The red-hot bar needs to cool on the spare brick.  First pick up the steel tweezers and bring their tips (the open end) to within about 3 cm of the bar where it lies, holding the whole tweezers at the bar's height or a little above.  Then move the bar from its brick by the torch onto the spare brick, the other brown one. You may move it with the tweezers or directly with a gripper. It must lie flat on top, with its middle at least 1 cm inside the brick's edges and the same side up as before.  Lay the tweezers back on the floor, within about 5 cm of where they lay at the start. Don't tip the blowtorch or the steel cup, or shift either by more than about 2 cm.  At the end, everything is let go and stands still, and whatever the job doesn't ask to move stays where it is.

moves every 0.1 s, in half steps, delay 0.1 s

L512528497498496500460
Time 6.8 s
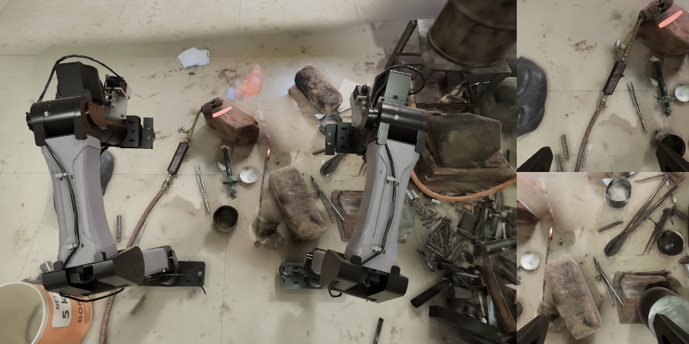C563 R556644340502591542600500497092 L427642342500587548600500502092

L526554495494492500460
L534568492494488498463
L532560496500484500481
L526554501504480502491
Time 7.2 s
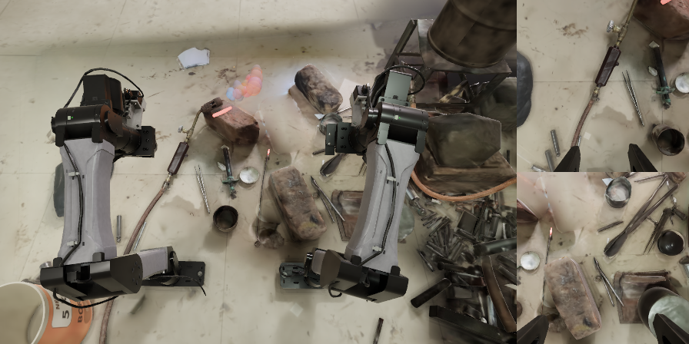C563 R556644340502591542600500497092 L432653340501591540600498502039

L526552503506480502500
L526556505504478500500
L524558505504476500500
L524556505504478500500
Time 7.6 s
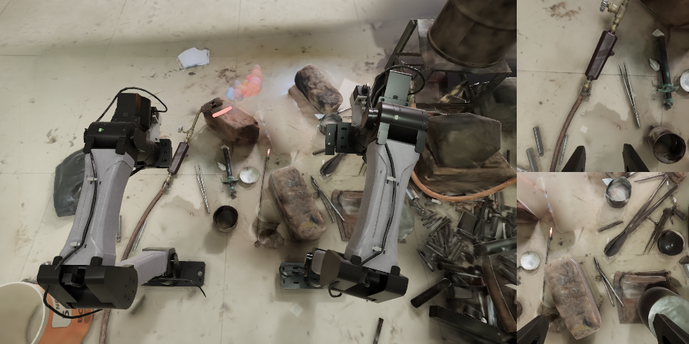C563 R556644340502591542600500497092 L438665339498593536600499507034

L526556505506478500500
L528558504506478500500
L528556504506478500500
L528558504506476500500
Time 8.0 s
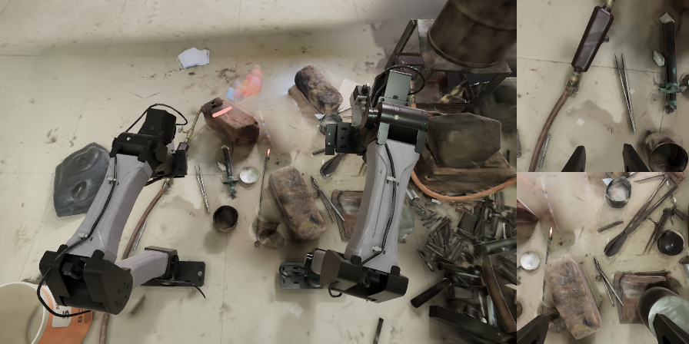C563 R556644340502591542600500497092 L443678337496595531599500513034

L528560506508476500500
L528564506506478500500
L528566508506478500500
L527562511506478500500
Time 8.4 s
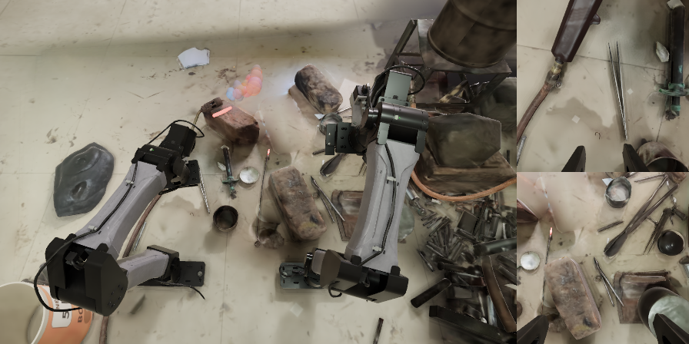C563 R556644340502591542600500497092 L449689335495595530598499520034

L523554511506480500500
L515540511506482500500
L513532511508484500500
L511528509506486502500
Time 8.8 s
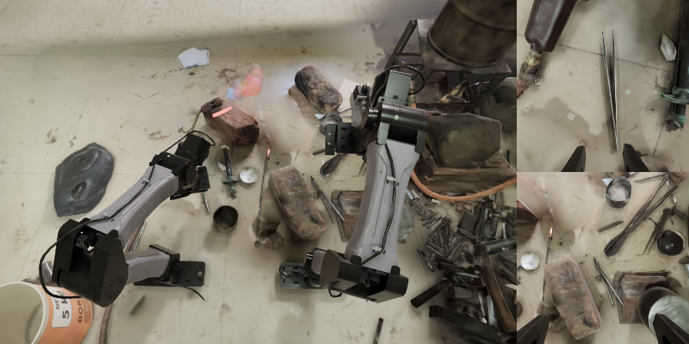C563 R556644340502591542600500497092 L453698335493595529596499526034

L508526506504490502500
L504522504504490504500
L502518502504492504500
L502518502502492504500
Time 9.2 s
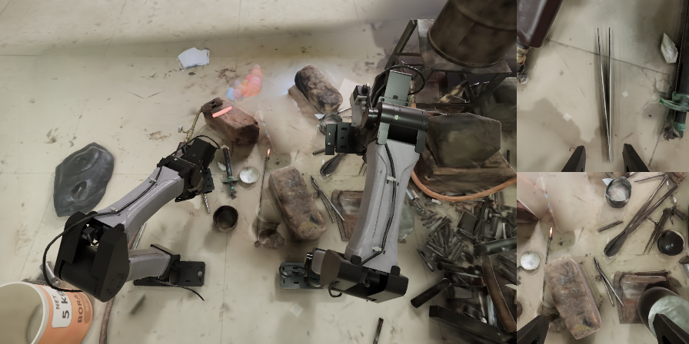C563 R556644340502591542600500497092 L456702336493595530595497530034

L502518502502492504500
L502520502502492504500
L500516500502494504500
L496510500502494504500
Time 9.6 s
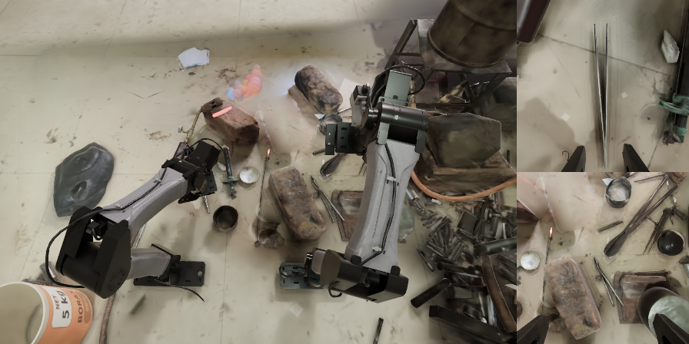C563 R556644340502591542600500497092 L457705336493595530595497531034

L494504500502496506500
L494502500500496506500
L494504498500498506500
L494504498500496506500
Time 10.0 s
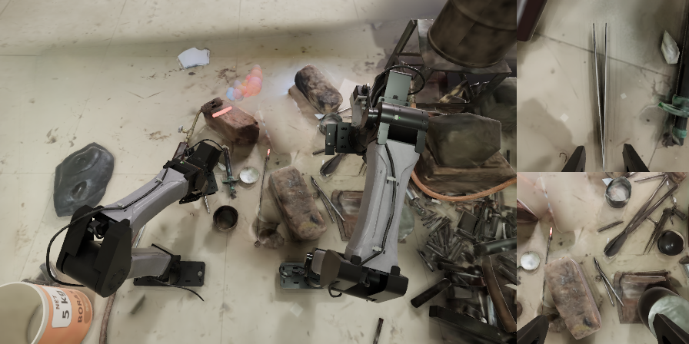C563 R556644340502591542600500497092 L457705336493595531595497532034

L494502498
L494502498
L496502498
hold
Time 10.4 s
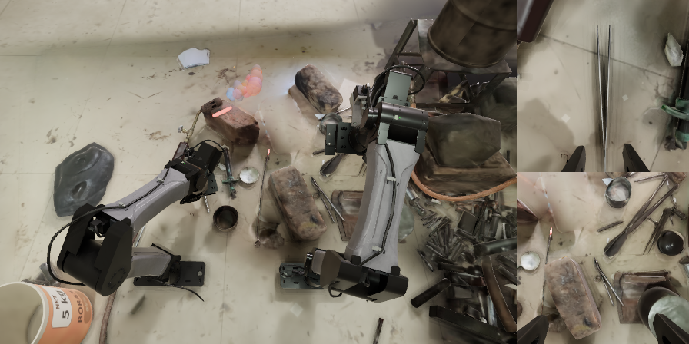C563 R556644340502591542600500497092 L457706336490594531594498534034

hold
hold
hold
L498522504
L497538512
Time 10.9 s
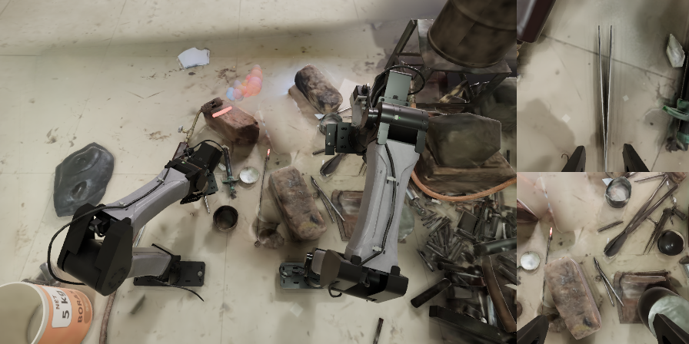C563 R556644340502591542600500497092 L456706336490594531594499534034

L497536514
L501530522
L502522528508502496500
L502522528506502496500
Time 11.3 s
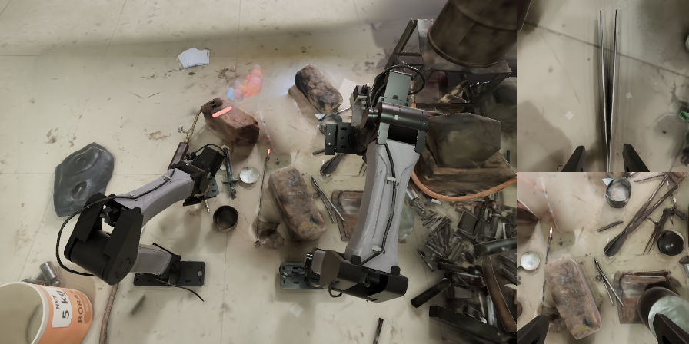C563 R556644340502591542600500497092 L456712336488595529594501534034

L499520524504502496500
L501514522506502496500
L501514518506504496500
L501512516504504496500
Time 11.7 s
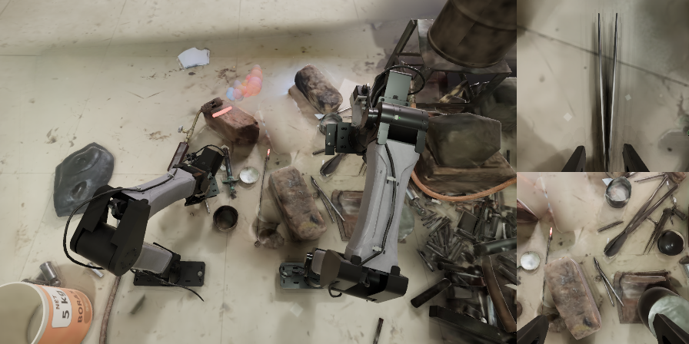C563 R556644340502591542600500497092 L456716338489595530594501534034

L501512516
L501512516
L503512514
L501508510
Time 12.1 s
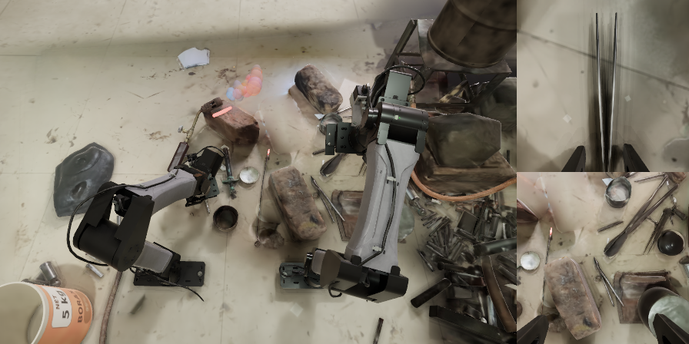C563 R556644340502591542600500497092 L456718339489595530594500534034

L503502510
L503500510
L502498508
L500500508
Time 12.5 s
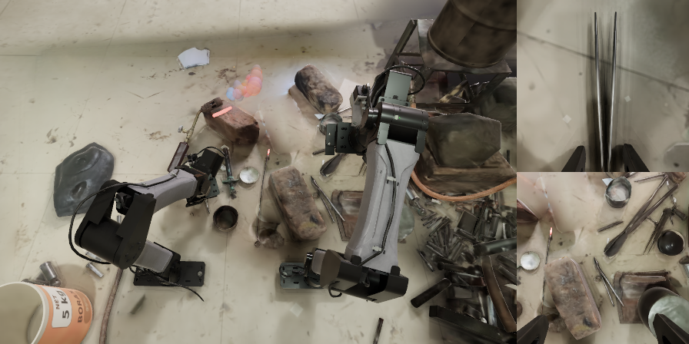C563 R556644340502591542600500497092 L456719339489595531594500534034

L502500506
L504500504
L506500502
L504500500
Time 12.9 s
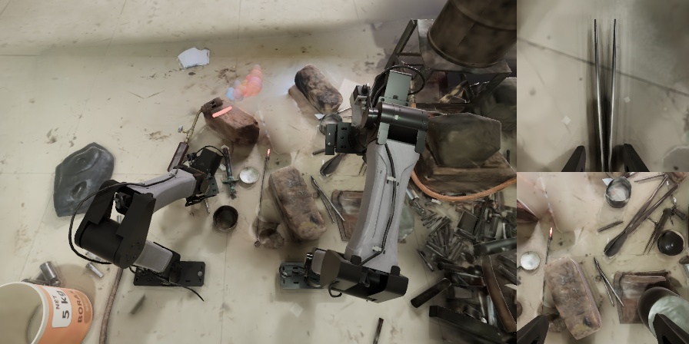C563 R556644340502591542600500497092 L455719340490594531594499533034

hold
hold
hold
L500500500500498500466
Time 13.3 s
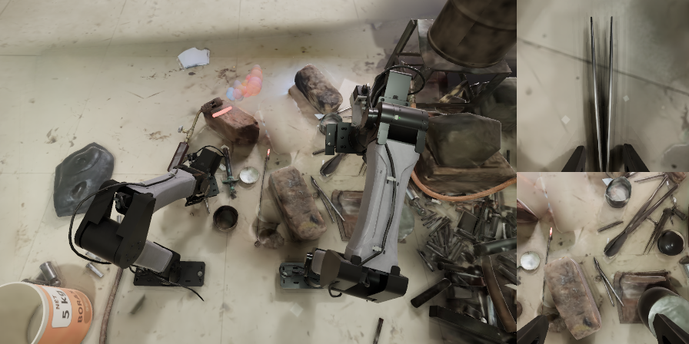C563 R556644340502591542600500497092 L456719340491595531594499533034

L500500500500498500466
L500500500500498500488
hold
hold
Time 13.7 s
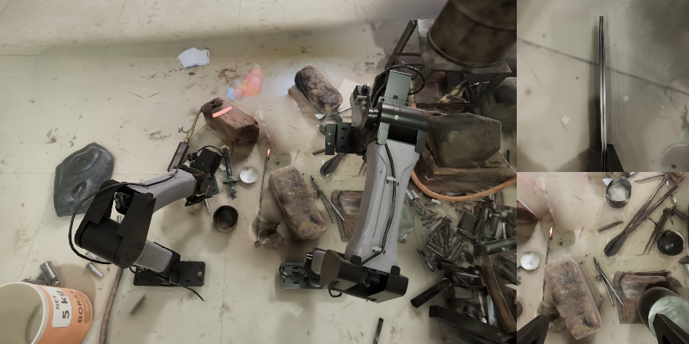C563 R556644340502591542600500497092 L456719340491595531594499533005

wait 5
L501478514500506500496
L501458526500512500496
L511424547500520500496
L519400559500526500496
L525392559498528502496
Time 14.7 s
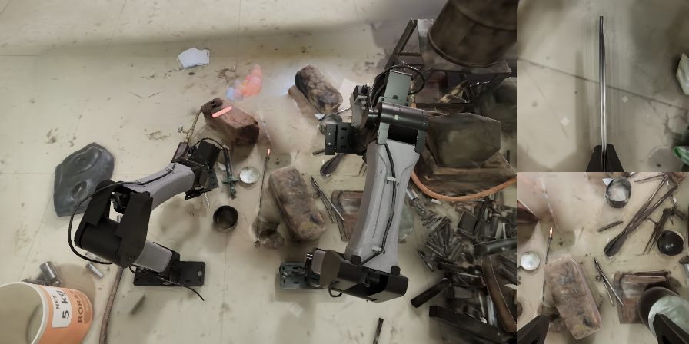C563 R556644340502591542600500497092 L457713346492594533595497530005

L523400551492528504496
L520418537488526507496
L518428531486524505496
L520434535488524505496
